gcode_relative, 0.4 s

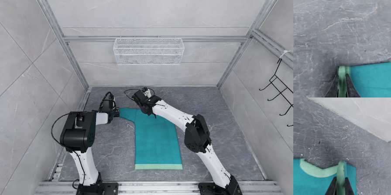R 472 6 128, 71 -31 -63, 8 -85 52, 11. L 484 297 17, 70 2 -72, 3 -100 0, 11. Camera -47 64 799, 64 0 -77, 0 -100 0

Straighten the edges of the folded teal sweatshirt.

T1 G91 G1 X-0.9 Y26.0 Z-47.9 A-0.7 B0.1 C0.2 S0.0
T2 G91 G1 X0.0 Y0.0 Z0.0 A0.0 B0.0 C0.0 S0.0
